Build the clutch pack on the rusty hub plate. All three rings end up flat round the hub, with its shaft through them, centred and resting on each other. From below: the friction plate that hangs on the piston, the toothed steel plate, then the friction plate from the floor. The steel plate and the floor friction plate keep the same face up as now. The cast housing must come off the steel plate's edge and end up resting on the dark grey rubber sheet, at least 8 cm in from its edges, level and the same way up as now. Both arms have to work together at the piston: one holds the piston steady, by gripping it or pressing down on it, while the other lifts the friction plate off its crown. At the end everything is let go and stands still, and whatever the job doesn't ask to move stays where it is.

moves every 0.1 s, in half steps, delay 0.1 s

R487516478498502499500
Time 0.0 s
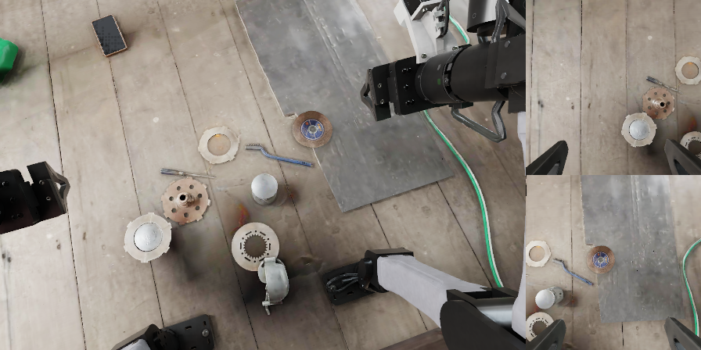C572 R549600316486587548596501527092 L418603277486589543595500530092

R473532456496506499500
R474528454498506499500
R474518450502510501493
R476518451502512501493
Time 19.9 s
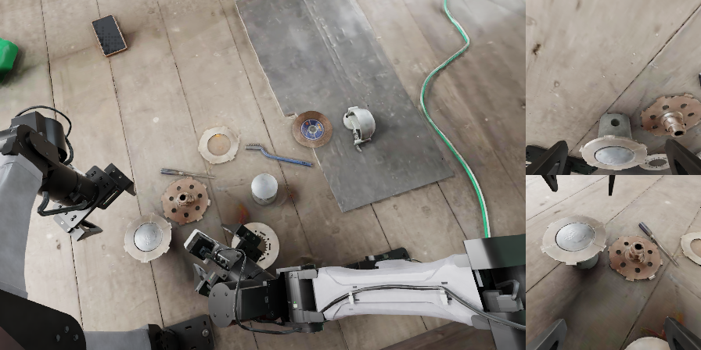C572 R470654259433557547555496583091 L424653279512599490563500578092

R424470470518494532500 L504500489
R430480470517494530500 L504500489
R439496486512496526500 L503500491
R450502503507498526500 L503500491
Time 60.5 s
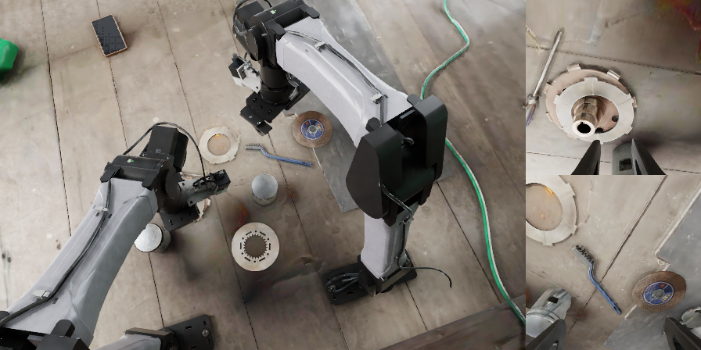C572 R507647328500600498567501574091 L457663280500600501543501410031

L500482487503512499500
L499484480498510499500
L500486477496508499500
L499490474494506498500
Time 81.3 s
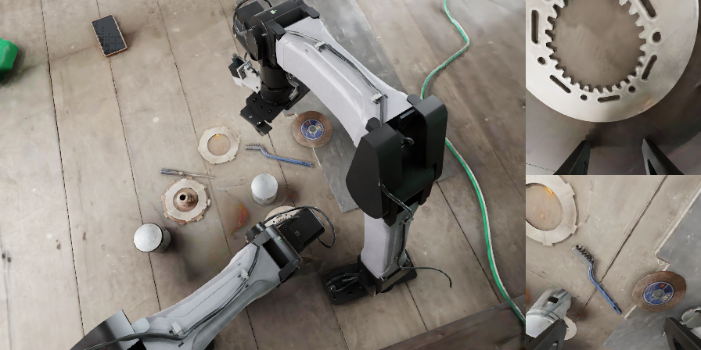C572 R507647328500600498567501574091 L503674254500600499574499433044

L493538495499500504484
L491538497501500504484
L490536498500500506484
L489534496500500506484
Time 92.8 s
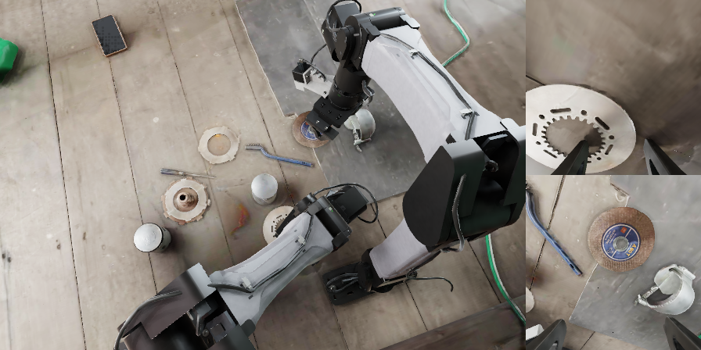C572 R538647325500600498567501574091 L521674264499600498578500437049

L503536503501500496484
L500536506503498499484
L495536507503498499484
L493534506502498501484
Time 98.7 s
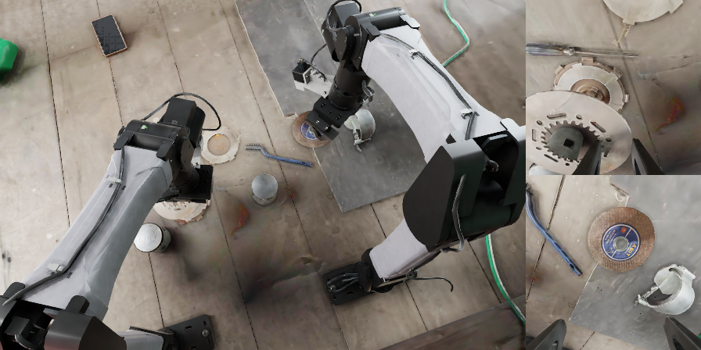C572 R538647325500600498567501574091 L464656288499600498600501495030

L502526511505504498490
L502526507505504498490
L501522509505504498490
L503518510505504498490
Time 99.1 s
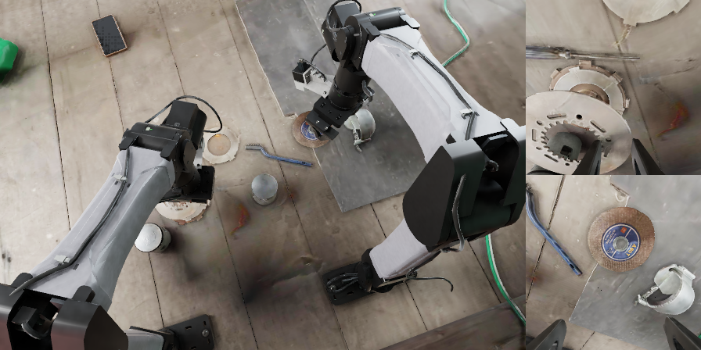C572 R538647325500600498567501574091 L464658288499600498600501494030

L503514510506504496490
L504512508504504495490
L504512506503504497490
L504510508503504497490
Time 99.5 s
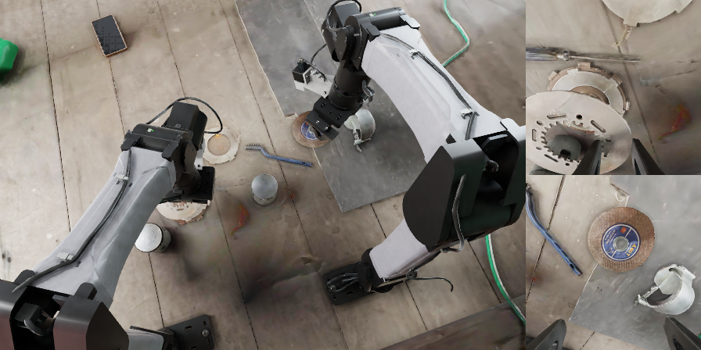C572 R538647325500600498567501574091 L464659288499600498600501494030

L504510508503504497490
L504508508506504496490
L504508508506504496490
L504506508506504496490
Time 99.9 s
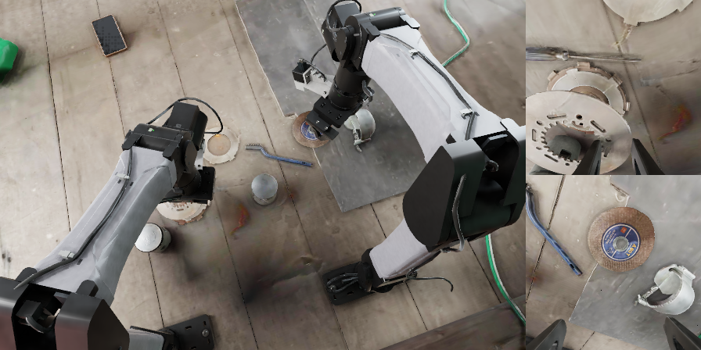C572 R538647325500600498567501574091 L464659288499600497600501494030

L504506508506504496490
L504506506506504496490
L504506506506504496490
L502506505504504495490
L504504506506504496490
L504504508506504496490
L504504508506504496490
L504504506506504496490
L504504506506504496490
L505520508507506494490
L505536510509508493490
L505548508507508492490
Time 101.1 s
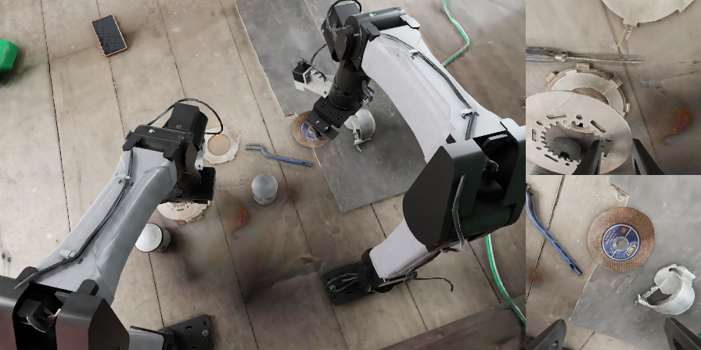C572 R538647325500600498567501574091 L464661288499600498600501493030

L505552508507506494490
L506538513507504492490
L509534512507504492490
L509530512507504492490
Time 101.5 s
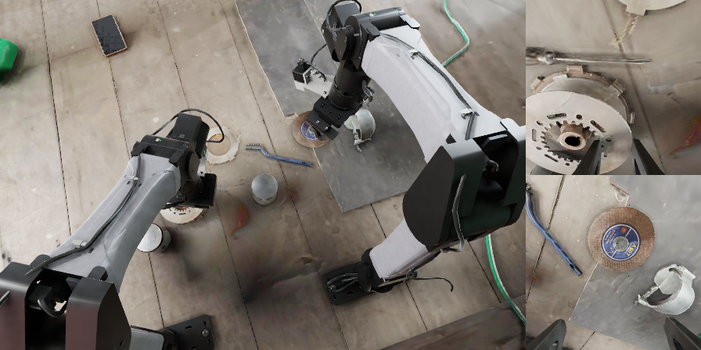C572 R538647325500600498567501574091 L464667287499600497600501492030

L507526511507504494490
L507526509505504493490
L506524507507504494490
L506526507507504494490
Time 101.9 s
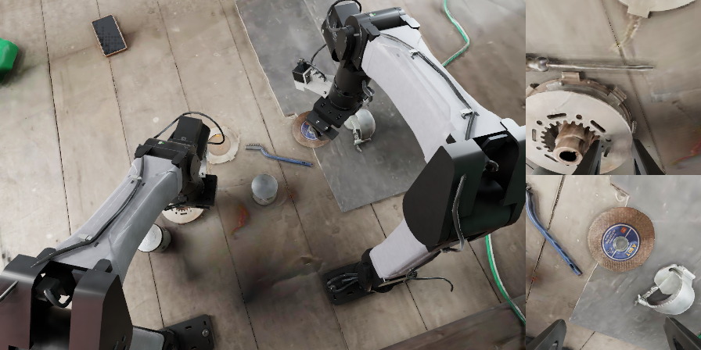C572 R538647325500600498567501574091 L464671288499600498600501492030

L507526505505504493490
L505512508504502495490
L505500508503500497490
L504496506
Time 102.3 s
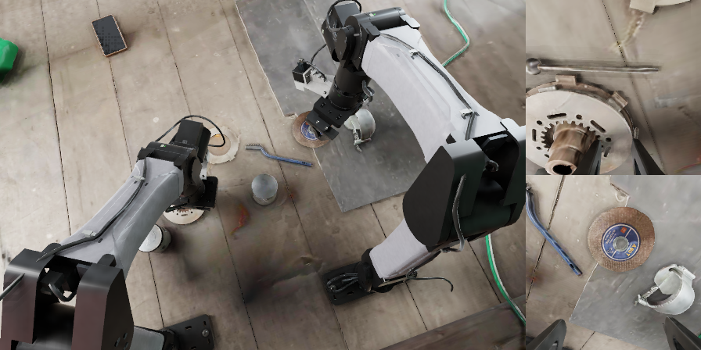C572 R538647325500600498567501574091 L464672287499600498600501492030

L504496506
L504496506
L504496506
L504496506
L504496506
L504496506
L504496506
L504496506
L504496506
L504496508
L502496507
L502498505
L502498505
L502498505
L502496505
L501496504
L501498503
L501498503
L501498504
L501498503
hold
L501498503
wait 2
L502492505507500498514
L505488510512500496507
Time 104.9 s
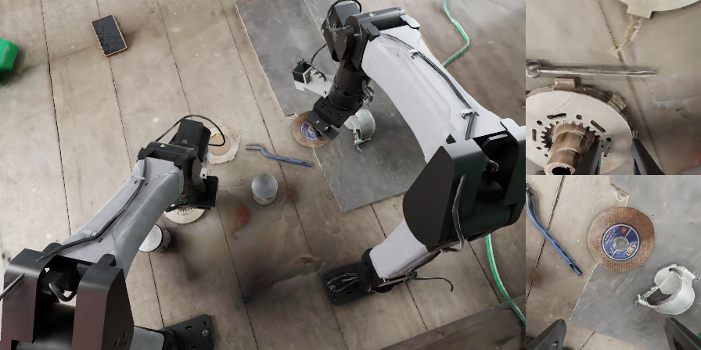C572 R538647325500600498567501574091 L464672288500600499600500492032

R472510507498502499494 L504488508511500498500
R443520511498502499494 L501492503507500498500
R421528518498504499489 L498500495
R429528521498504499492 L497504490
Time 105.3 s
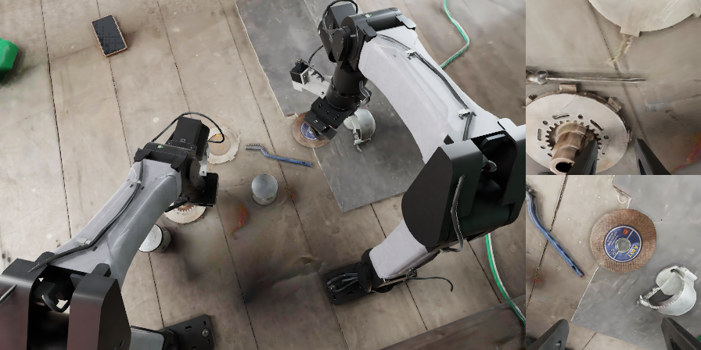C572 R532648325501600497566502575081 L465670290502600504600499492037

R425532524500506500488 L497504490
R421532524502508501488 L497504490
R407532526502506501488 L498506489
R424528521502504501492 L497504490
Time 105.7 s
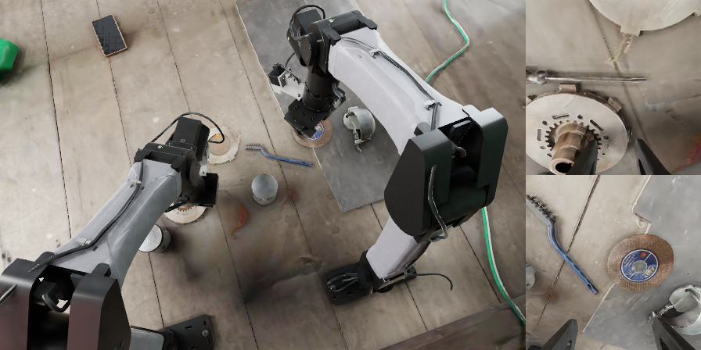C572 R523651326501600497566502575066 L465671290502600503600499492037

R425530519502506501488 L498486493
R422532520500508500488 L499468497
R406536523500508500488 L499454497499500502500
R424534517500504500492 L499460497
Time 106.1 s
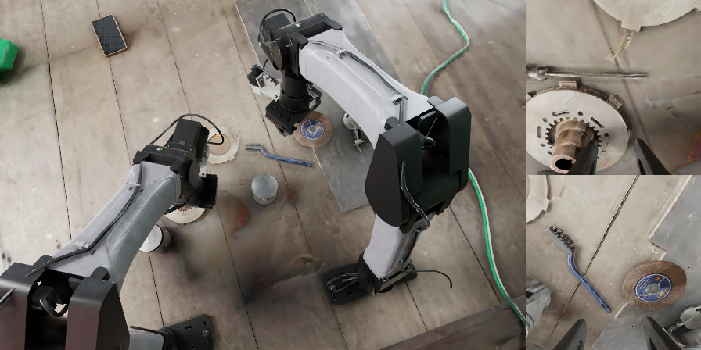C572 R511654328501600498566501575049 L465668290502600505600499492037

R425536502496506499495 L498448495
R423536500493506495500 L498438489493500502500
R419538500491506495500 L497432486493500502500
R414544492489504494500 L483424481
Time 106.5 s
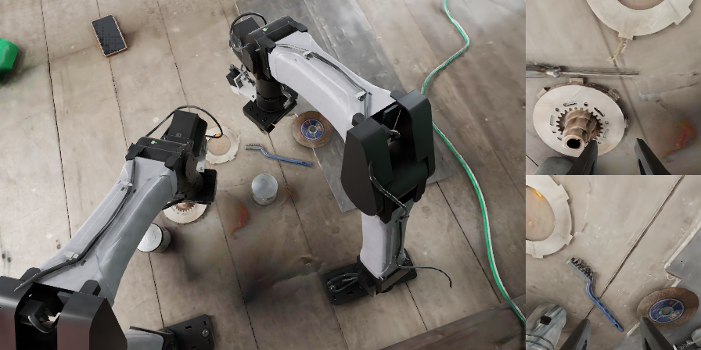C572 R500657330500600499566501575046 L465661291502600506600498492037

R418548487488506491500 L469424469493502502500
R416544491490506492500 L458422463492504504500
R422538497493506495500 L442442455490506503500
R430532498494504498500 L430464447488506504500
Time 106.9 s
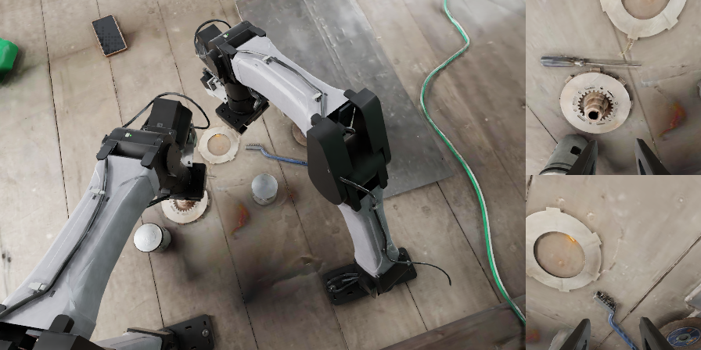C572 R486661331501600499566500575046 L458650289502600507600499494037

R438526501496504499500 L420484439486506503500
R453524500496504499500 L440496444486508503500
R471526492493504495500 L441500440484510503500
R488528485491502495500 L438500443487510502500
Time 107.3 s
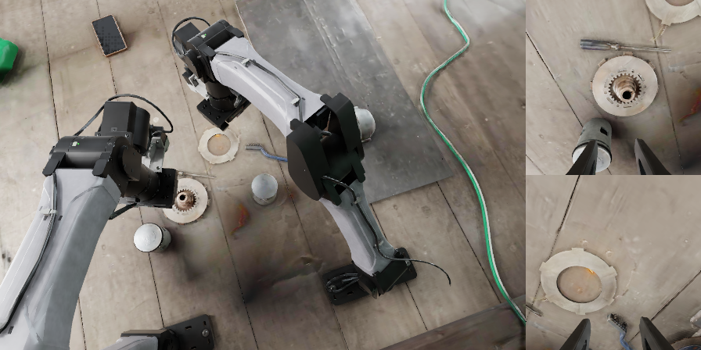C572 R479660333498600502567500575046 L448648284501600506600499495037

R495526485491502495500 L427500439487510502500
R494526487491502495500 L443500447487508502500
R494526487491502495500 L446496448487510500500
R494526487491502495500 L444496450489510500500
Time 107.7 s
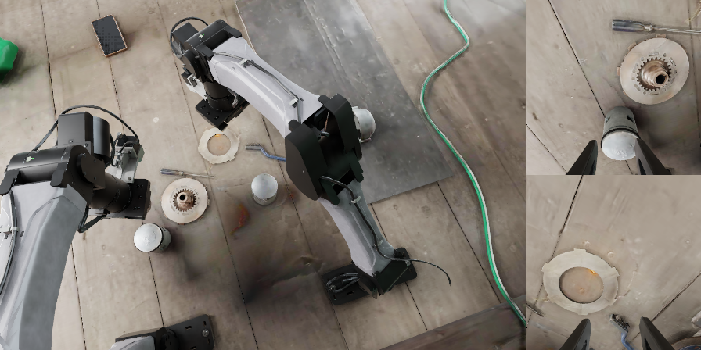C572 R479660333499600501567500575046 L436647279500600505600500495037

R494528487493502495500 L438496448489510500500
R493528489493502495500 L448496451489508500500
R493526489493502495500 L462498458488510498500
R493524489493500495500 L470500466488510498500
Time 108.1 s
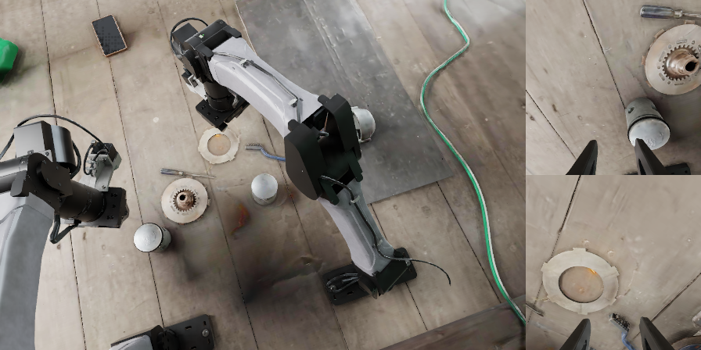C572 R480660333499600501567500574046 L427647276499600505600501495037

R493524489495500496500 L471500470488508498500
R493520491495500496500 L477498477490506498500
R493520491 L482498480490506498500
R491520488 L483498483490506498500
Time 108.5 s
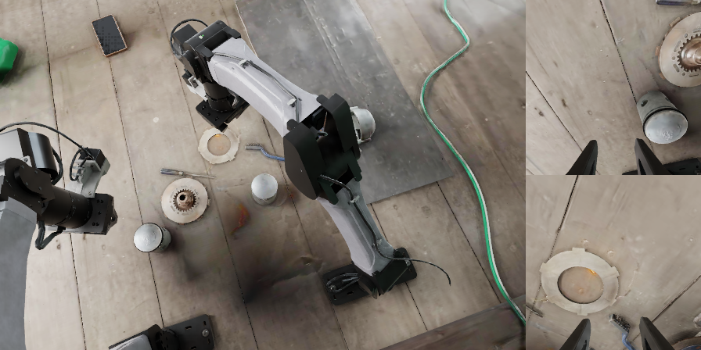C572 R480661333500600500567500574046 L422647273499600504600501494037

R493520489 L484496486490504498500
R491520488 L483496487490504498500
R493520489 L483498489490504498500
R493520489 L485502488491504497500
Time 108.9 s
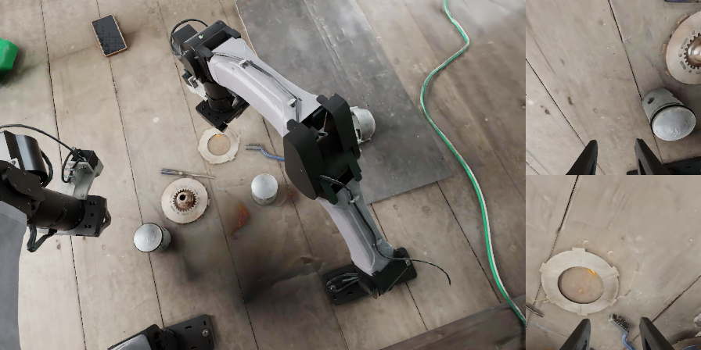C572 R480661333500600500567500574046 L419646273499600505600501494037

R493520489 L491504488489502496500
R493520489 L498504489489502496500
R493520491 L501504492489504496500
R493518491 L501502492489504496500
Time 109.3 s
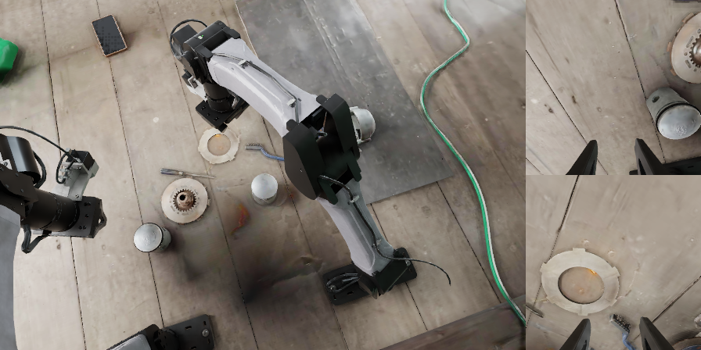C572 R479662332500600499567500574046 L418646272499600504600501494037

R496514494 L501502492489504496500
R497504497 L502502490491502497500
L502504490491502497500
L502504490489502496500
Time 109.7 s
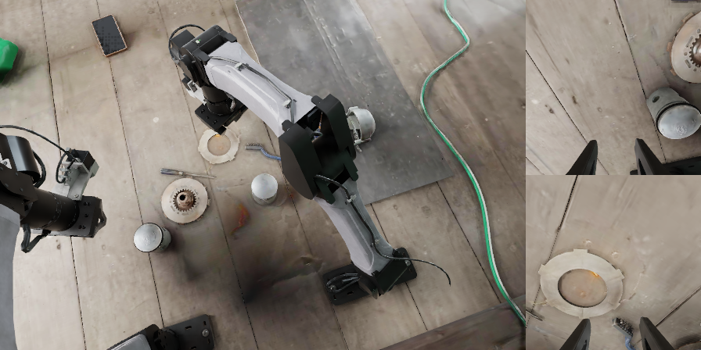C572 R479663332501600499567500574046 L418646272499600504600501493037

L502504490489502496500
L502504490489502496500
R499504497 L502504490491502497500
R499504497 L502504490489502496500
R499504497 L502504490491502497500
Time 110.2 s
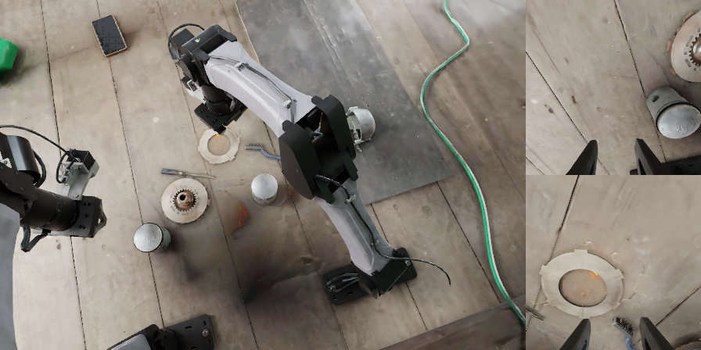C572 R479663332501600499567500574046 L418646272500600503600501493037

R501504498 L501502492492502497500
L501502492492502499500
L500502494494502500500
L500502494494500500500
L502502494492500497500
L502502494494502498500
L502502494494502498500
L500502494494502500500
L500502494494500500500
L500502494494500500500
R497526501501500503500 L500502494494502498500
R496548505 L502502494494502498500
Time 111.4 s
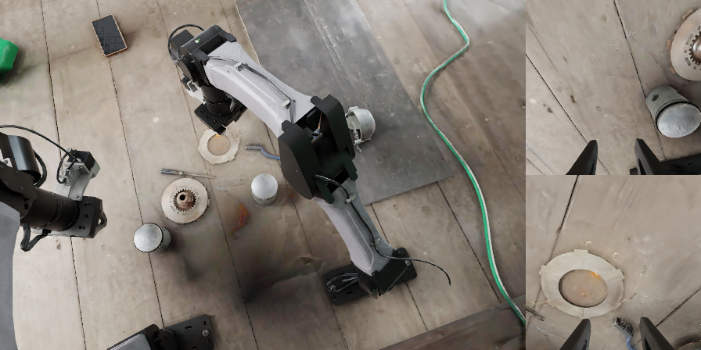C572 R479664332501600498567500574046 L418646272500600503600500493037

R495560507 L502502494494502498500
R489554513506500507500 L500502494494500500500
R486544516507500509500 L500502494494500500500
R488542515506500507500 L500502494494500500500
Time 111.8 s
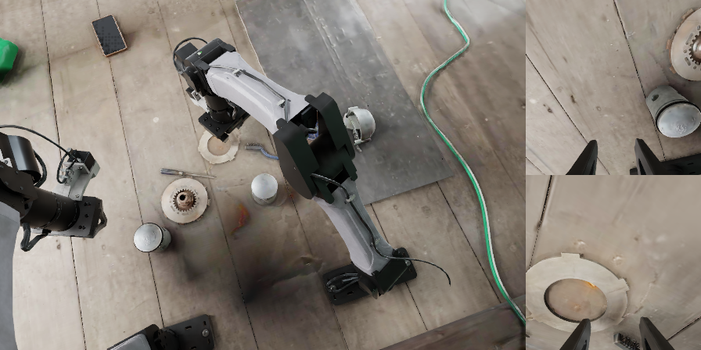C572 R480673330503600496567501574046 L418646272500600503600500493037

R488538515506500507500 L500502494494500498500
R491540512504500506500 L502502494494500498500
R495538509 L502502494494500498500
R496536505 L502502494494500498500
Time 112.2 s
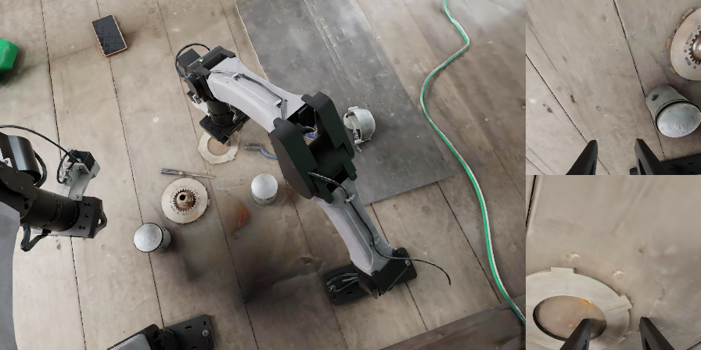C572 R479675331502600497567500574046 L418646272500600503600500493037

R496534505 L500502494494500498500
R496534505501500503492 L500502494494500498500
R496534505501500503492 L499502496494500500500
R496534505501500503484 L499500496
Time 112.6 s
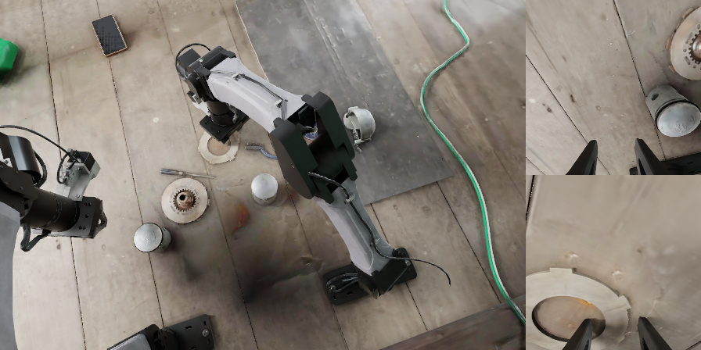C572 R479675331502600498567500574040 L418646272500600502600500493037

R497534503499500502484 L499500496
R497534501499500502484 L501500496
R500534500497500501484 L501502496
R500534500497500501486 L501502496
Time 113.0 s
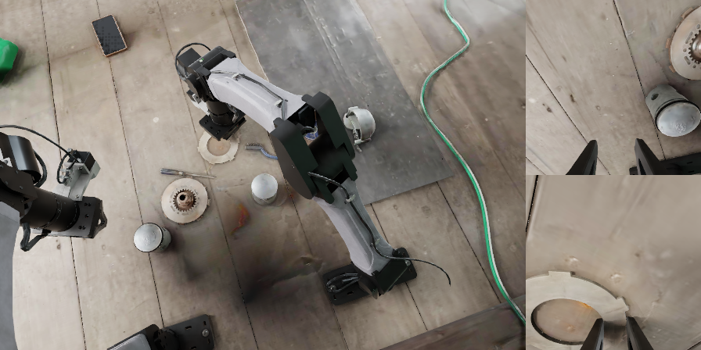C572 R479675332502600499567500574022 L418646272500600502600500493037

R498534499497500501486 L501502496
R498534499497500501492 L501502496
R498534499497500501492 L499502496
R501518498496500501492 L499500496
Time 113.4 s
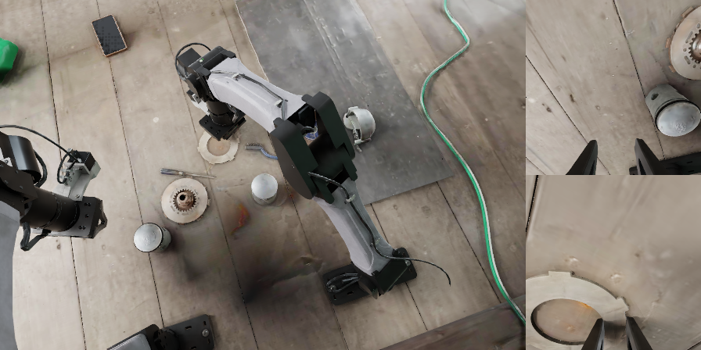C572 R479675332502600499567500574021 L418646272501600501600499493037

R502502494
R501500496
R498498499499500502490
hold
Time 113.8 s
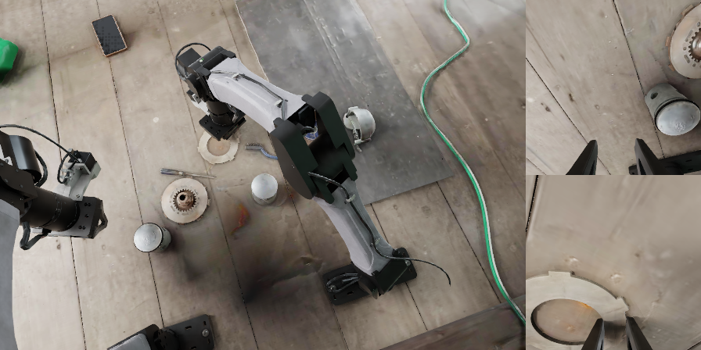C572 R479675332502600499567500574021 L418646271501600501600499493037

hold
hold
hold
hold
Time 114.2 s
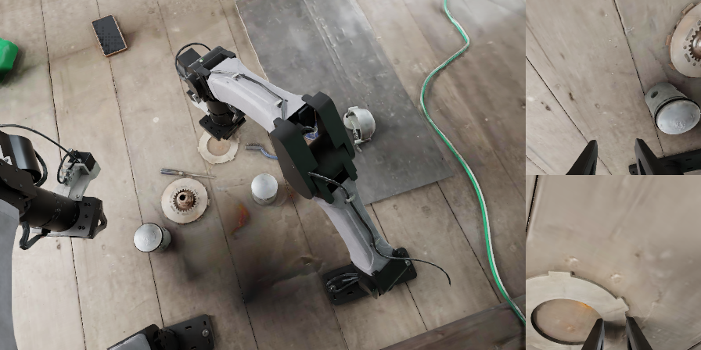C572 R479675332502600499567500574021 L418646271501600500600499493037

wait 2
R496450499501500504490
R492400497501500509490
R489386471499508508490
R488388445501518504490
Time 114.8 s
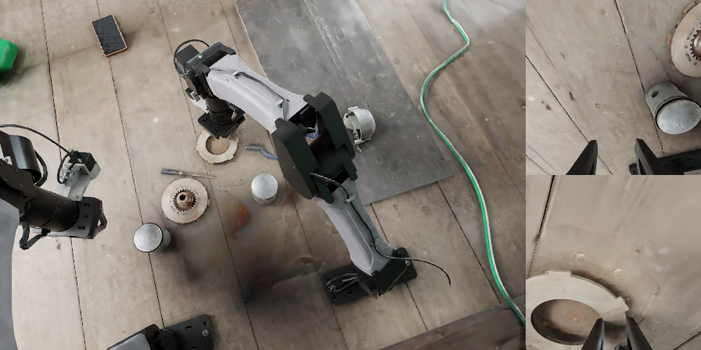C572 R477669332499600499568502573021 L418646271500600500600500493037

R481408423501530504490
R466412419505540508490
R462414418507546511490
R468420420507550511490
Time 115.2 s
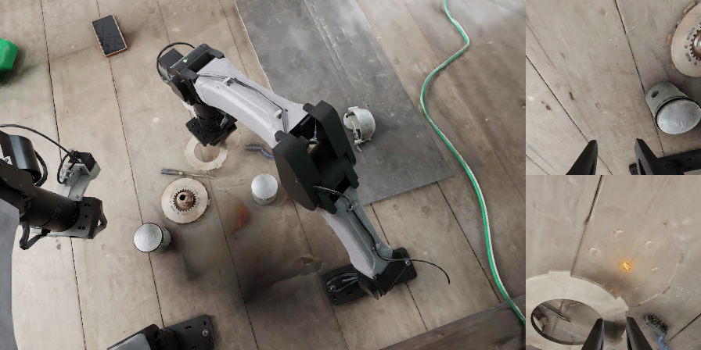C572 R473663319500600497577502564021 L418646271500600500600500493037

R479432446507542509490
R482434451510544508490
R479436447512546507490
R487444431508550501490
